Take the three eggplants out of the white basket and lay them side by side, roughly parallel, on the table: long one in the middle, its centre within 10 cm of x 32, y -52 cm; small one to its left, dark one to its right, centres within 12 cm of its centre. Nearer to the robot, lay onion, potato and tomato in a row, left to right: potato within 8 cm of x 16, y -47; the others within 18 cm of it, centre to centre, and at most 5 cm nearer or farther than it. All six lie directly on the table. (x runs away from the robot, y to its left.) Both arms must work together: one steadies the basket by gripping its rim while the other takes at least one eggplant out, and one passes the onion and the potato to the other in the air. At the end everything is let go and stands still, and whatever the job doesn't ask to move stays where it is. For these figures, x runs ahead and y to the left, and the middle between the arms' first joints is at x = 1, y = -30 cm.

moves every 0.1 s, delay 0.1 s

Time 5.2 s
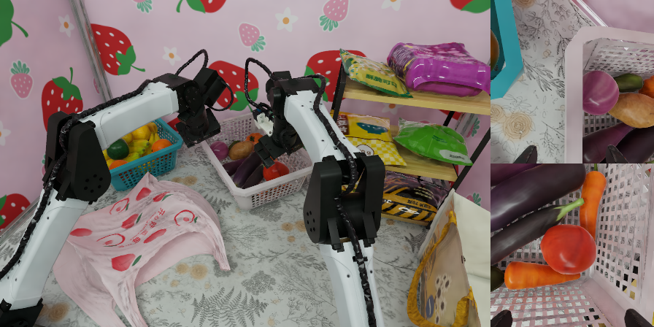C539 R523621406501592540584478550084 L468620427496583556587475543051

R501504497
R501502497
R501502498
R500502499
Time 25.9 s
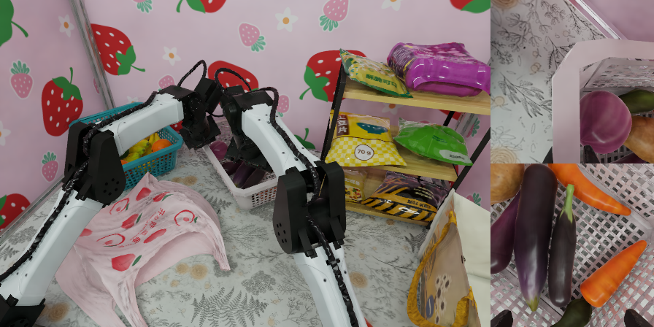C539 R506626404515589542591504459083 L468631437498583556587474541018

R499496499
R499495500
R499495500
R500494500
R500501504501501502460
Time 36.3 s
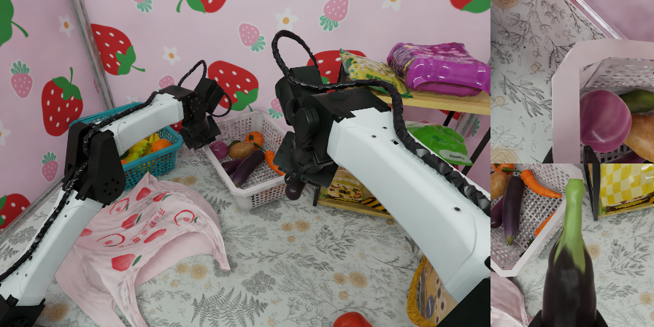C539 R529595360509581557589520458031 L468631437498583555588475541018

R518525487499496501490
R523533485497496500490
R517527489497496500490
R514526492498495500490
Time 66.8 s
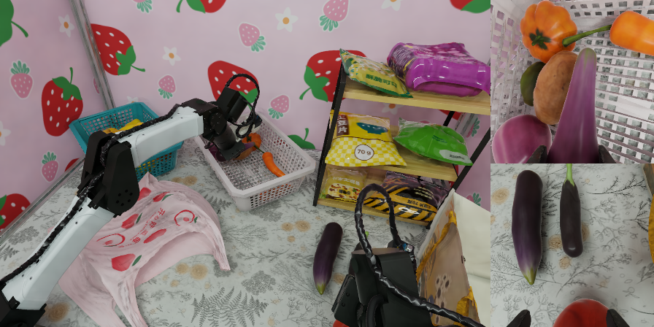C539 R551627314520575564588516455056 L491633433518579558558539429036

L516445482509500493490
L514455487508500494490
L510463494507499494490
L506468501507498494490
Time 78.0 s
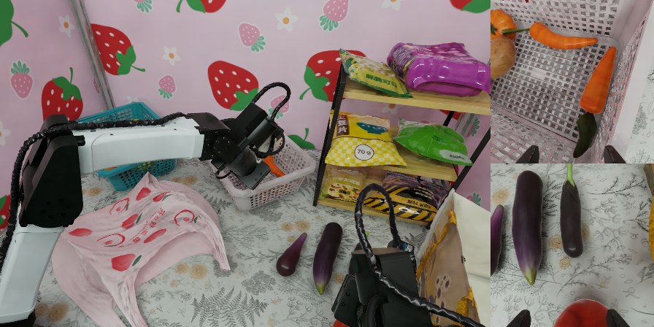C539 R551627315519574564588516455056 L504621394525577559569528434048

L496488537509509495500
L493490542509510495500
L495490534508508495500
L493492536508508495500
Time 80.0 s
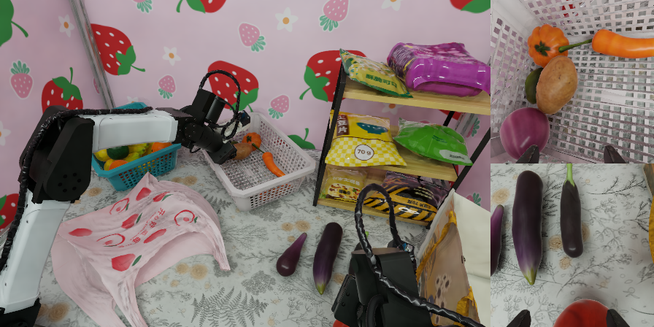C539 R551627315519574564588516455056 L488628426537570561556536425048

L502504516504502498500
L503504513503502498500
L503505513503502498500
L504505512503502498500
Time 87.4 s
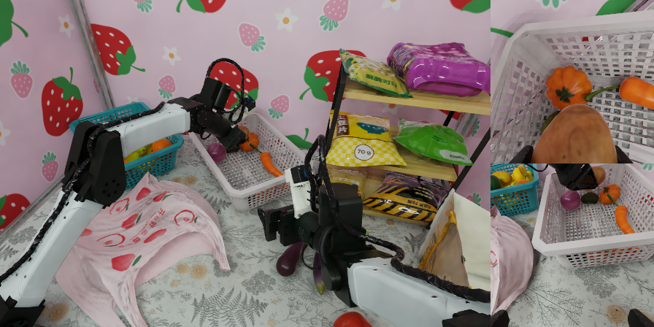C539 R516617362455534582589513544089 L495625441542567562560531426056

R487467517516490500500 L511455447480502489490
R493472510513494500500 L510459444478503489490
R497479506509496500500 L510464442477503489490
R499483505507498500500 L510464441477503489490
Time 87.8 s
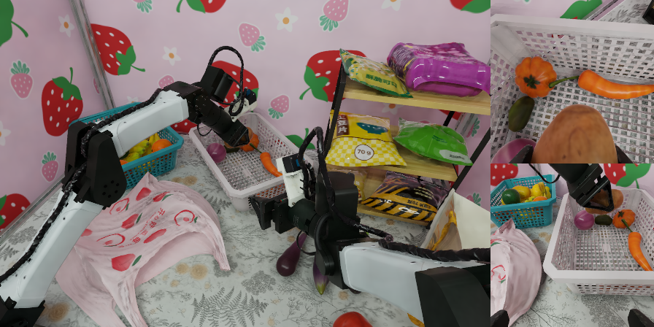C539 R512612366447526581585508553089 L497620429547575546562509422056

R500485505506498500500 L510465441477503489490
R500485506506499500500 L510465440477503488490
R500487505505499500500 L511464441478503487490
R500492504503500500500 L510466440477503487490
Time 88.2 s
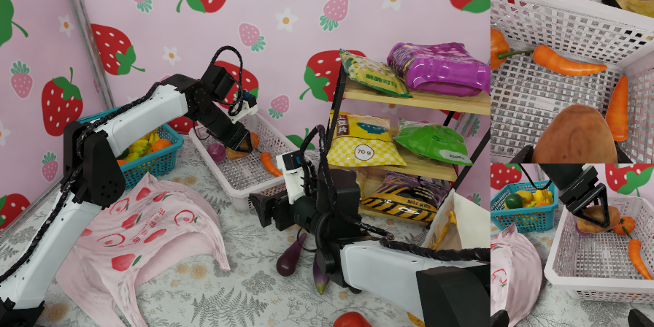C539 R512610367446523581584506554089 L499619415553581525562484423056

R500498502 L510472441477503488490
L510478444478504489490
R501502500 L509481454483504491490
L508480460486503492490
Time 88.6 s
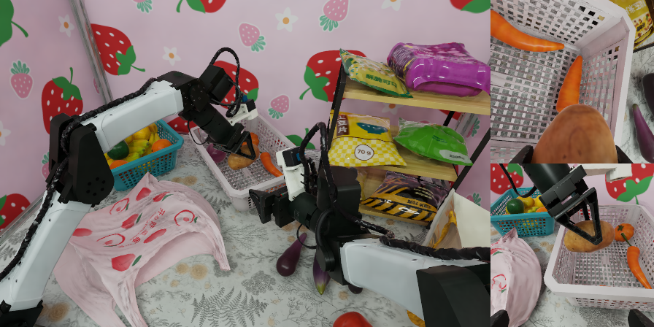C539 R512608368446521581584505555089 L501617401560580506559461430056

L508478465489503492490
L506477466490503492490
L506475470492503492490
L507475474495503492490
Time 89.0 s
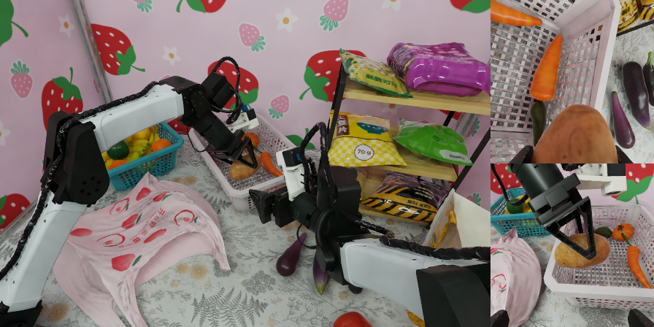C539 R512608368446521581584505555089 L502619393562578495559450436056

L507474479498503492490
L506476480498504493490
L507475481499504493490
L506476480498504493490
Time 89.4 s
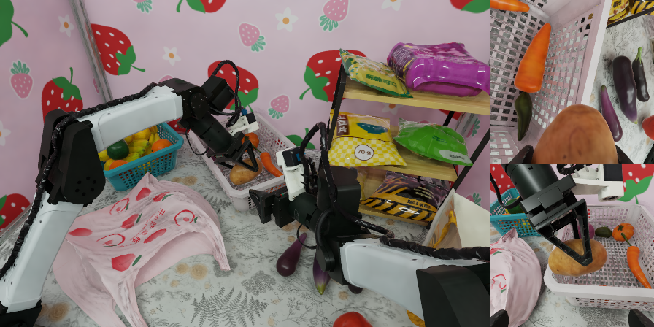C539 R512608368446521581584505555089 L502618390564576490558444440056

L506477479497504493490
L505477481499503493490
L505476484501503494490
L504475487502503494490
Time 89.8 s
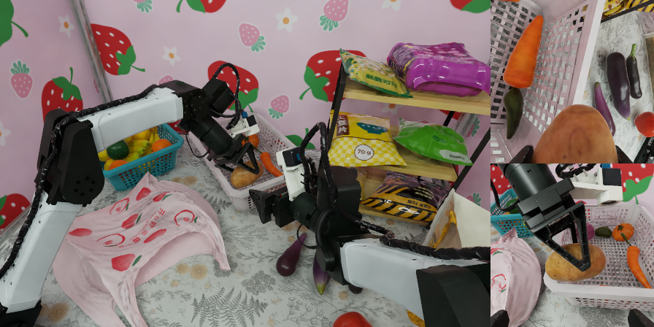C539 R512608368446521581584505555089 L503619387565575486557441443056

L505474489503503494490
L505474489503503494490
L505474489503503494490
L504477491503503495490
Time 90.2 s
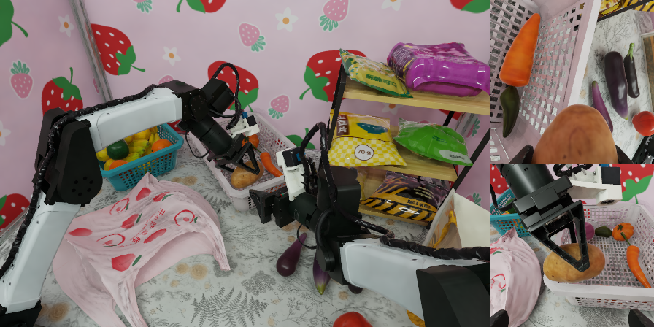C539 R512608368446521581584505555089 L503617386565574486556440443056

L502485494502502496490
L501496498
L500504500
L499506501
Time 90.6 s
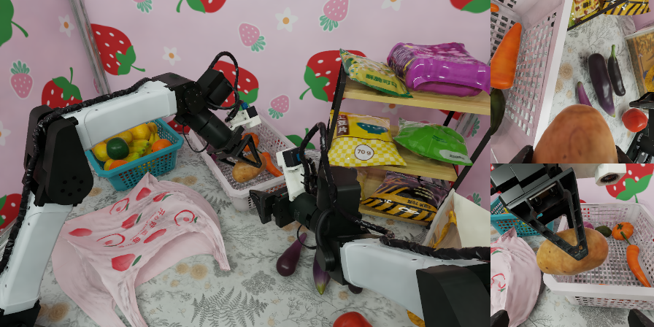C539 R512608368446521581584505554089 L504611384569571487552439440056

L499506501
L499505501
L500504501
L500503502
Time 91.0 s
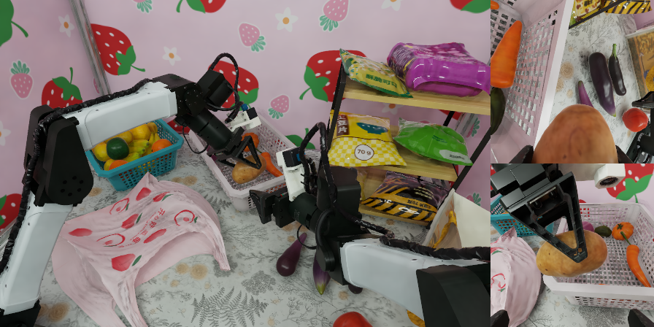C539 R512608368446521581584505554089 L504612384569571486552439440056

L500503501
L500503501
L500502501
L500503501
L500503501
L500503501
L500502501
L500502501
L500502501
R498500504503499499500 L500502501
R495500508505499497500 L500502500
R490500518510498494500 L501502500
R486501526514497491500
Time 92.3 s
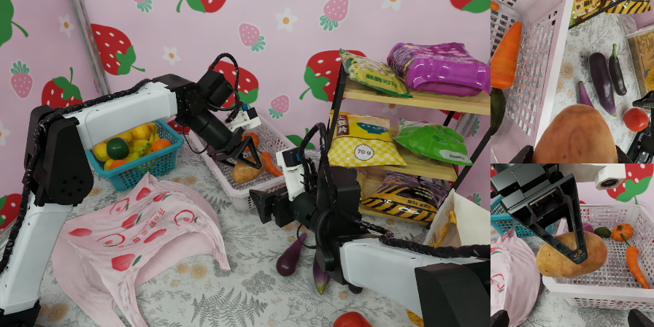C539 R512609369446521581584503555089 L504612384569571486552439440056

R482499532514497492500
R481494530512498495500
R482490526510499497500
R485491522508500498500 L500498501
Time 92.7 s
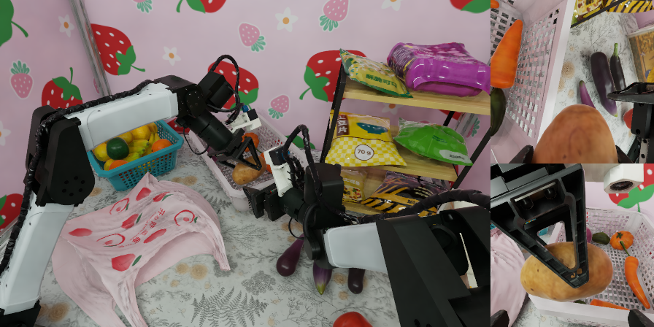C539 R508612377445519582582494557089 L504613384568572486552439440056

R488494518505500499500
R491498514503500499500
R492500512
R491501511
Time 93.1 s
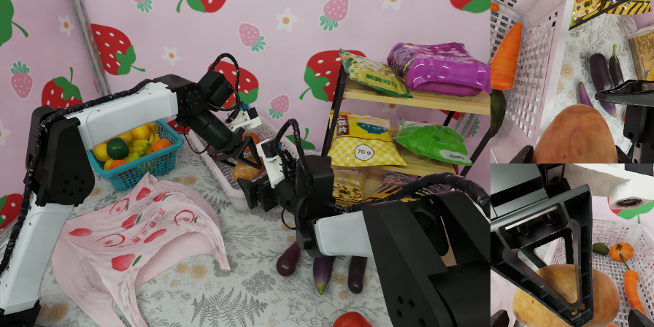C539 R505610381446516582582491556089 L505612384569571486551439440056

R490502511
R490502511
R491502511 L500500498
R493501510 L500500498
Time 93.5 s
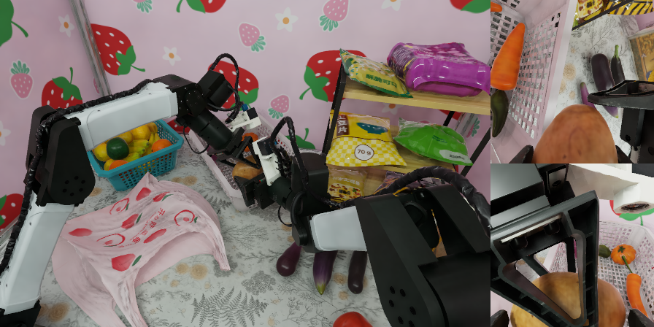C539 R503610383445516582582490557089 L504612385568572487552440440056

R495501508 L500499498
R497501507 L500499498
R498501506 L500499498
R497501506 L500499498
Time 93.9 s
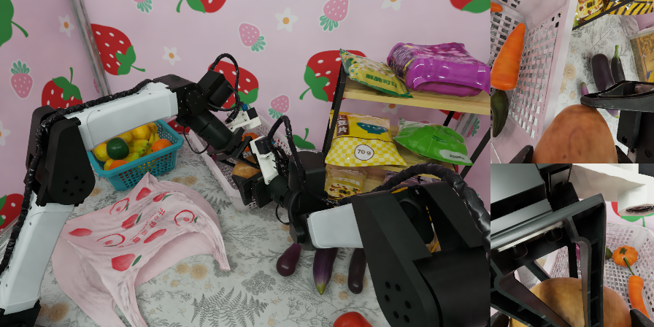C539 R502610384444516582581490557089 L504612385568572487552440440056

R499500505 L500499498
R500500504 L500499497
R500499502 L500499498
R501499502 L500499497
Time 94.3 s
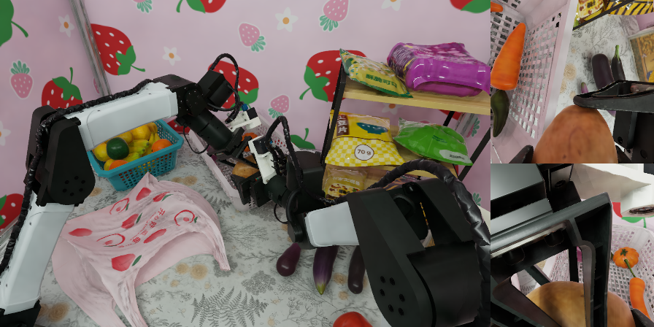C539 R501611385444516582581490557089 L504612385568572487552440440056

L500499498
L500500498
L500499498
L500499498
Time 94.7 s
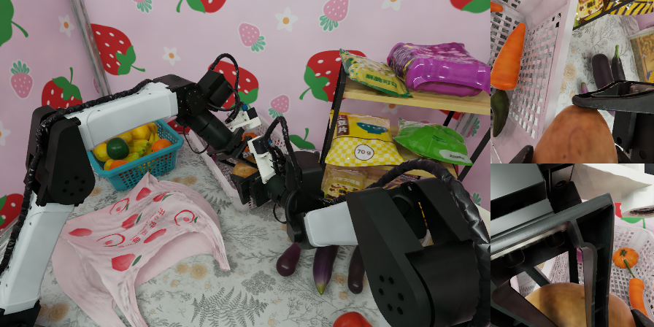C539 R501611386445516582582489557089 L504612385568572487552440440056

L500500498
R500499500501500501460
R500500500501500501460
R499499500501500501460
R500500499500500500460
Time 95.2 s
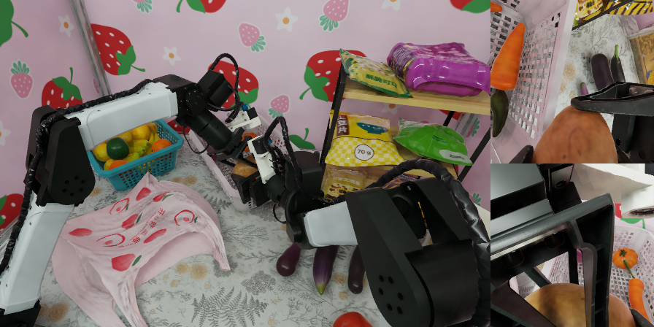C539 R501611386445515582582489557085 L504612385568572487552440440056

R500499499500500500460 L500500498
hold
hold
hold
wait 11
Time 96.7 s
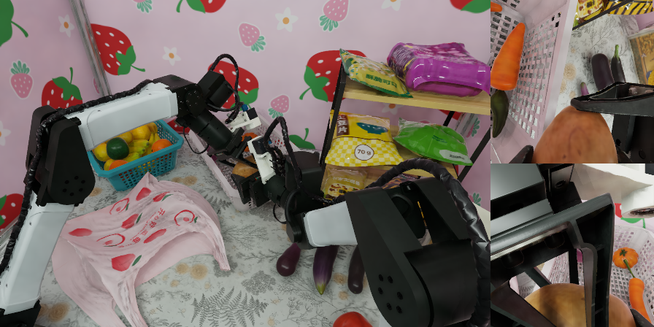C539 R501611386445516582582489557085 L504612385569572487552439440056

L500499499500500500514
L500499499500500500513
L500499499500501500509
R498500498 L499496507504500499500
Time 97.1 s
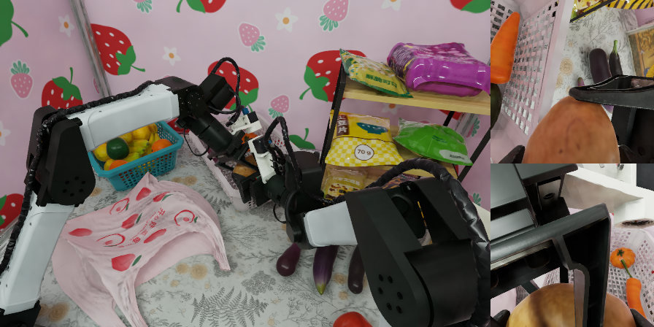C539 R502611386446515583582489556085 L504613382568572483552437442068

R498501498 L499495509505500499500
R498501498 L500495510505500498500
R498501498 L493487511505500498500
R498501498 L486480512505500499500
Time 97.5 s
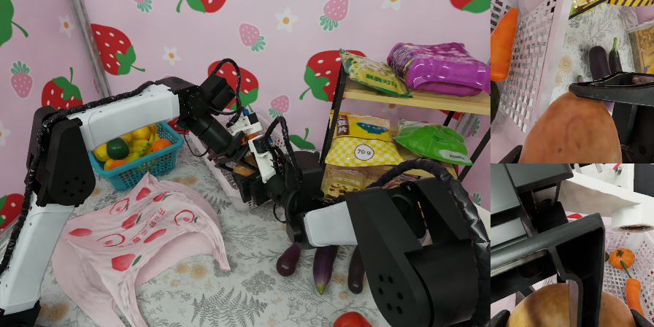C539 R502610386446515583583489555085 L504614382567572483552437442068

R499502499 L477471512505500500500
R499503499 L469465512505499501500
R499504499 L467468509504500502500
R504503490 L468478510508500507500
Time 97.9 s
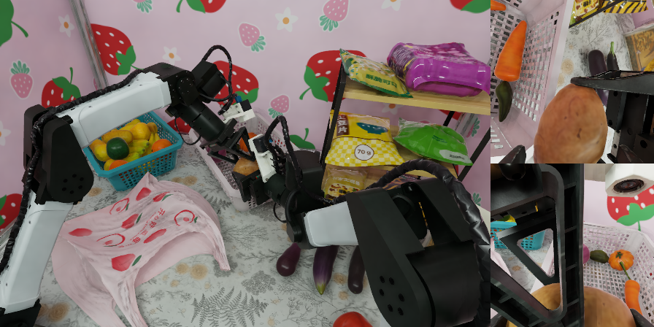C539 R502610386446514583583488555085 L499606386568572486552439440068

R510502481 L470488513513500513500
R513505468497499498490 L475500516515499516500
R516506463495499497490 L477512520514498518500
R515510460494499496490 L480525523512497519500
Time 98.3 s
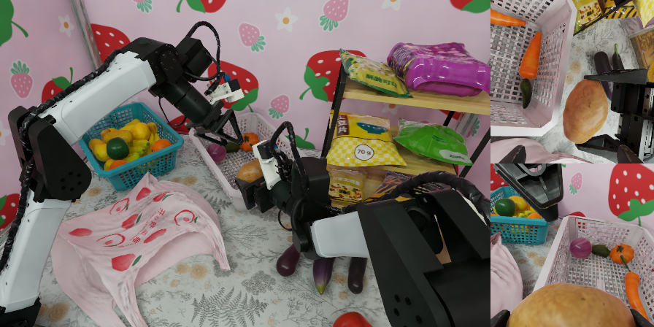C539 R504610379446516583582489556085 L492596388565576496554450432068

R510513471494499496490 L485529520508497517500
R508520470491499495490 L487532522508497517500
R509525467489499493490 L487531524510497517500
R511528459486499492490 L487529527512497517500
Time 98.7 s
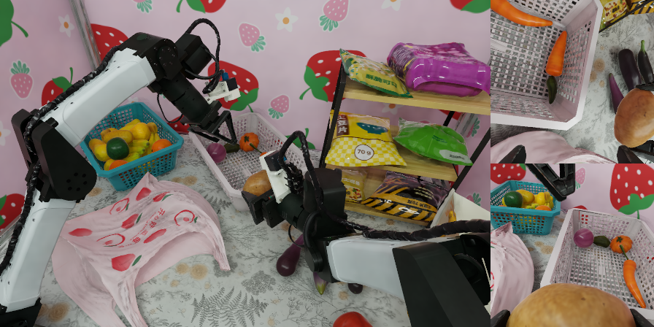C539 R508610369446520582581488557085 L488598392555583504560463429068

R509523468489500493490 L489526522510498515500
R509526468487500492490 L491526523510498515500
R510533465484500491490 L492527525511498515500
R512537458481500489490 L491528527512497517500
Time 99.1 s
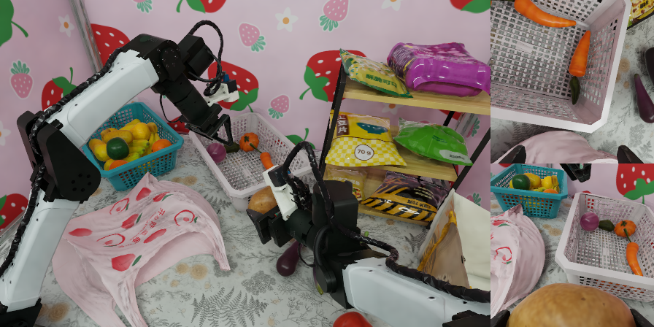C539 R510612358447528580580487558085 L486601397547587513564477427068

R510532467484501491490 L492526523510498514500
R510535466482501490490 L493526526512497515500
R511541462479501488490 L492527528513497516500
R513541458478501487490 L492527530515497517500
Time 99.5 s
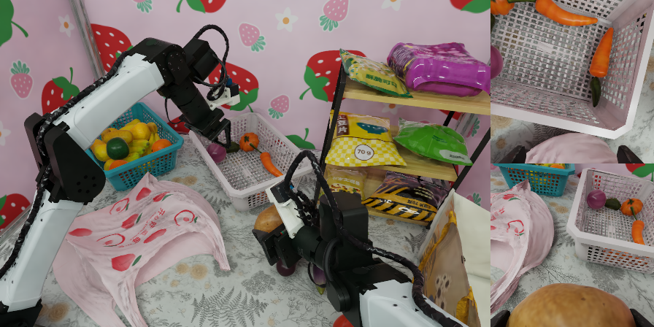C539 R513616348449540577579487559085 L484604401537590522566490426068

R512541455477501486490 L492531533516497518500
R513544453475501484490 L491534536517497520500
R512542458476501485490 L492529534516497517500
R514541457476501484490 L492527537518496518500
